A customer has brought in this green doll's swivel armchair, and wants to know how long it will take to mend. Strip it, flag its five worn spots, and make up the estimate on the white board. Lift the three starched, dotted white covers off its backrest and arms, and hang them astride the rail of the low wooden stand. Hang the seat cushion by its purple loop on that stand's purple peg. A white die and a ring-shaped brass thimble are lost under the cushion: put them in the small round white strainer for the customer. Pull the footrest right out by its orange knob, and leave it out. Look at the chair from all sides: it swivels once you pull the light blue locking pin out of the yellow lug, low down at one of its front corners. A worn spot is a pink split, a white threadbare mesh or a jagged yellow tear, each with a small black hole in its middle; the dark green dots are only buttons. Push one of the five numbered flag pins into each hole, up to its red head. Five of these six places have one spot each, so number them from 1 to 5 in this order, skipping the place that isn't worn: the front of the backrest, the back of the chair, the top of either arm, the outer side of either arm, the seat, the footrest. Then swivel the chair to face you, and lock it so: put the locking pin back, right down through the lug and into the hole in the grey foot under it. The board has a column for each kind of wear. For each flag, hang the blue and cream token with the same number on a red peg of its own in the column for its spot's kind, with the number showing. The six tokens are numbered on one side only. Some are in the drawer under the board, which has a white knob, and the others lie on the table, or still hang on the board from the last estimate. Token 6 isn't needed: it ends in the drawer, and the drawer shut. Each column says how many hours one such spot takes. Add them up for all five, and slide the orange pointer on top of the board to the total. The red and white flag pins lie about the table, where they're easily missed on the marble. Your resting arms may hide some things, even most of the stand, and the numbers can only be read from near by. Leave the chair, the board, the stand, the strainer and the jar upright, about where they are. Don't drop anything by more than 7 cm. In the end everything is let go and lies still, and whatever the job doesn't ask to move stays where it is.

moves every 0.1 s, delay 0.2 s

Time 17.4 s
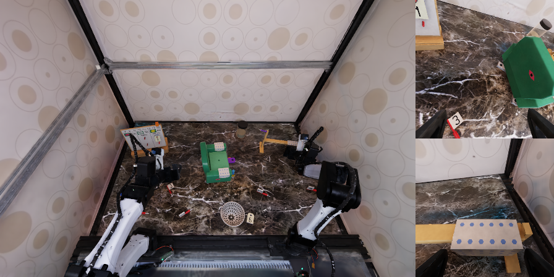C551 R624707397516548586598501481087 L458681351531561573593465490096

R447476485498500502500
R434490489495498503500
R434500488493499503500
R438498486493500502500
R440494487495501501500
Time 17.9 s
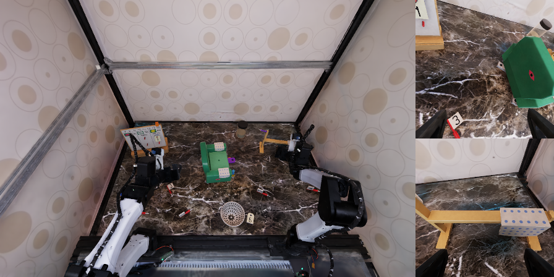C551 R602700391510551586599504487087 L458681351531561573593465490096

R440491488496501500500
R441488491497501500500
R441483494499500499500
R441480497500500499500
R440485496500500498500
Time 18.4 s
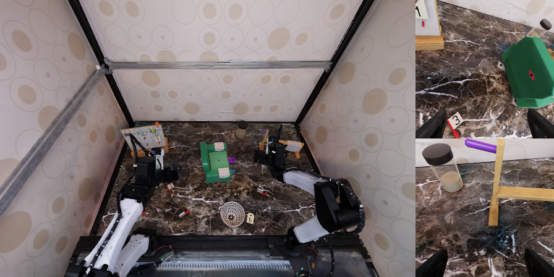C551 R572700386502557582600504495087 L458681351531561573593465490096

R439491496499500498500
R439494495498500497500
R439492495499499497500
R440489496500499497500
R441489496501498497500
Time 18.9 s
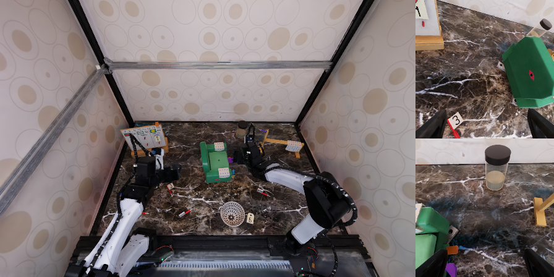C551 R543697384495558581600502504087 L458681351531561573593465490096

R448490497502498497500
R456491497502498497500
R471491498502500497500
R480490500502500498500
R491490501
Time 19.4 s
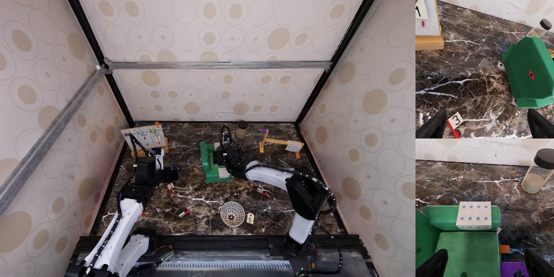C551 R520696382490558581599501512087 L458681351531561573593465490096

R497491502
R500492501502502499500
R500492501502502499500
R500493501
R499493501
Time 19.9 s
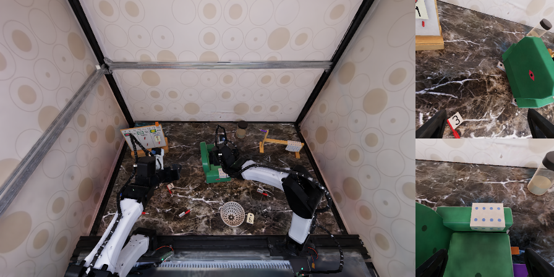C551 R518696382489557581599501512087 L458681351531561573593465490096

R499493501
R499494501
R500498501
hold
hold
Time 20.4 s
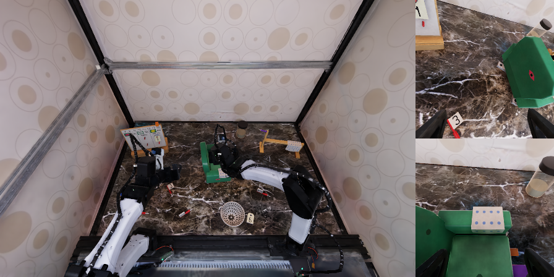C551 R518694383491556583599500511087 L458681351531561573593465490096

hold
hold
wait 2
R500500500500500500486
R500500500500500500486
R500503505500500500492
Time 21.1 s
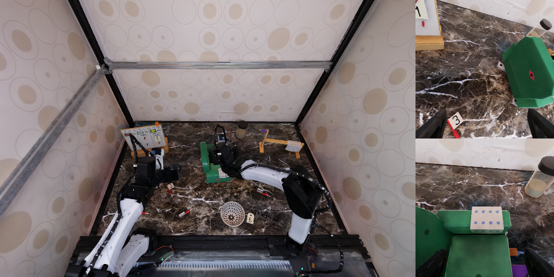C551 R518694383491556582599500511082 L458681351531561573593465490096

R500506510
R500508514
R500508516
R500503514
R500500515
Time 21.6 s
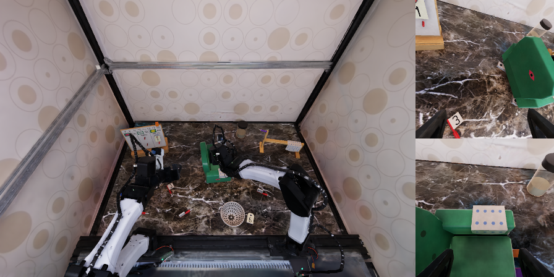C551 R517697384493557582599498510074 L458681351531561573593465490096

R499499513
R498500514501499502500
R498501511
R498501511
R499502510
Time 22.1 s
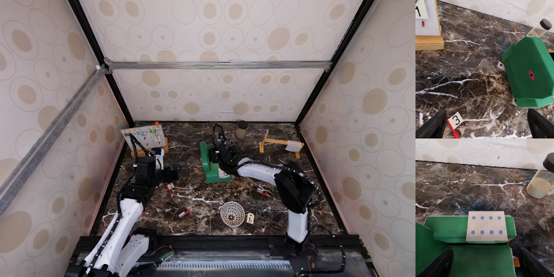C551 R517699388494557582600498509074 L458681351531561573593465490096

R499503511
R500502510501498502500
R499500508501498502500
R499498506501498502500
R499498505501498502500
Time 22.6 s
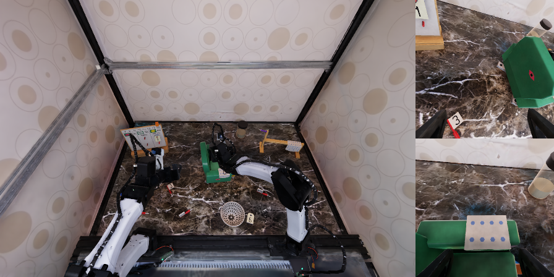C551 R517700390494557582600498509074 L458681351531561573593465490096

R499498505501498502500
R499498505501498502500
R500498504
R499499502
hold
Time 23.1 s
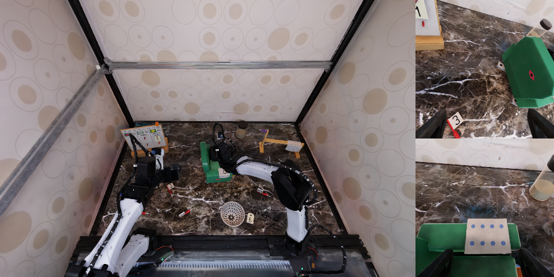C551 R517700392492556582600499510074 L458681351531561573593465490096

hold
hold
hold
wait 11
R501501500500500500472
R501502500500500500472
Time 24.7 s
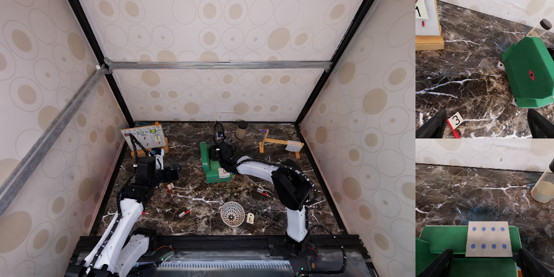C551 R517699392491556582599500511074 L458681351531561573593465490096

R501501500500500500484
R501501500500500500495
R501501500500500500495
R501501500500500500495
R501501499500500500505
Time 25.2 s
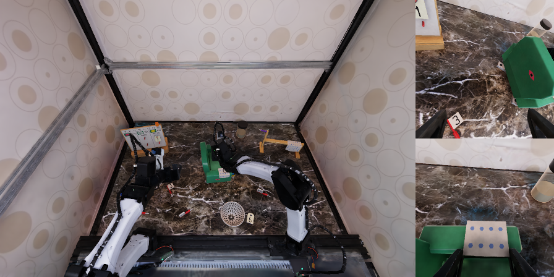C551 R517699392491556582599500511051 L458681351531561573593465490096

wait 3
R503499498498500499500
R504498496497500498500
R504488496497500497500
R504479496497500497500
R508468495498500498500
R511459494500500501500
R519458490502500503500
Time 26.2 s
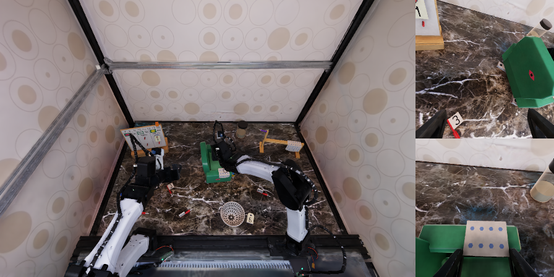C551 R517699392492558581599498511051 L458681351531561573593465490096

R525461486503500504500
R534473478502500502500
R541485476
R551490477501501501500
R556487480502501502500
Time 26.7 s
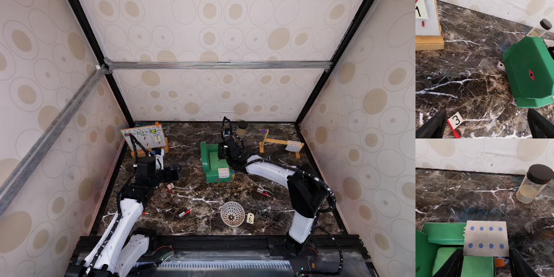C551 R528691386493558581600499509051 L458681351531561573593465490096

R561482487503503503500
R562480494504503503500
R562481502504504503500
R562485506504504502500
R561486510504505501500
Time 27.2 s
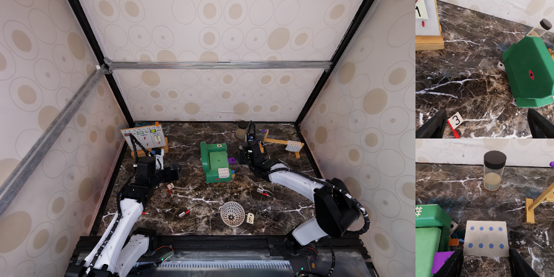C551 R556691381501559581600498500051 L458681351531561573593465490096

R561486512505505501500
R558485517505505501500
R555485520506505501500
R542487526506503501500
R530490531505502501500
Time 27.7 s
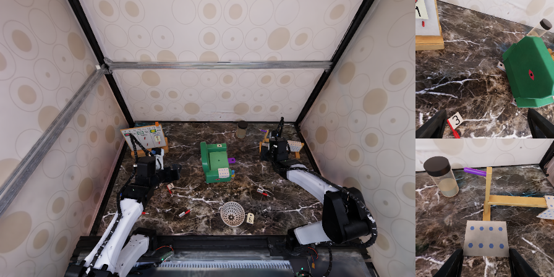C551 R585691385513558580599499485051 L458681351531561573593465490096

R516492537504500501500
R508489540505499501500
R503487542506498501500
R502487543507499501500
R500492534507499500500
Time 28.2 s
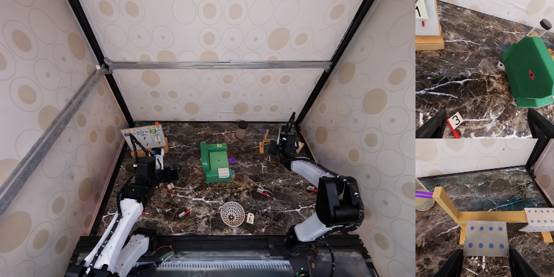C551 R595694397516559579598499481051 L458681351531561573593465490096

R497497524506499500500
R496499513504499500500
R495498509503499500500
R496494507503499500500
R497492506503499501500
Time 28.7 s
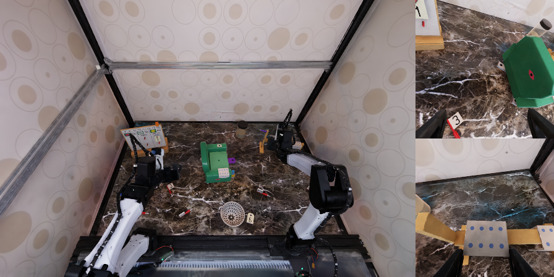C551 R595698404517558580598499480051 L458681351531561573593465490096

R498491505503499501500
R498491505503499500500
R497491505503499500500
R496491505503499501500
R498491505503499501500
R499492504
R498492504
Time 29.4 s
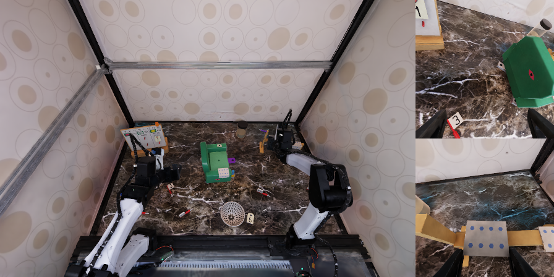C551 R595698405516558580598499481051 L458681351531561573593465490096

R498494503
R499496502
R500498500
hold
hold
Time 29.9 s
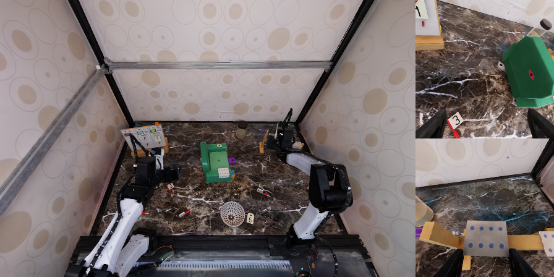C551 R594696406516556581598500481051 L458681351531561573593465490096

R497500500
R494500500500499500500
R492502500
R490504501500498500500
R491507501
R494511500
R496516500
R497521498
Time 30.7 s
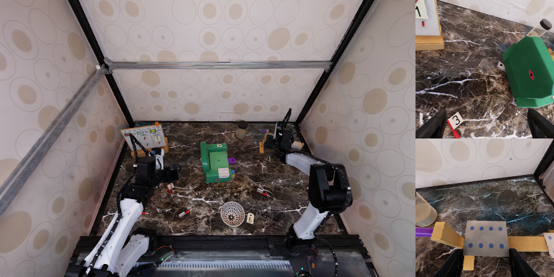C551 R593695406514555583598501483051 L458681351531561573593465490096

R497523497
R497524495497499499500
R497523495497499499500
R497524495497499499500
R497526494496499500500
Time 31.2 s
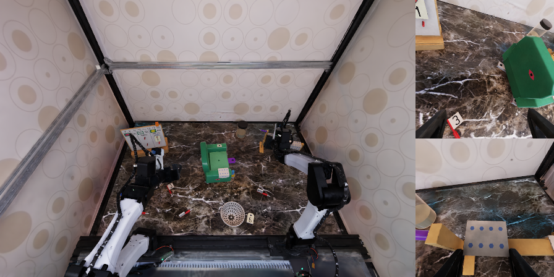C551 R593697408514553584598501483051 L458681351531561573593465490096

R497526493495499500500
R497526491493499499500
R497526491493500499500
R497526490492500499500
R497526490492499499500
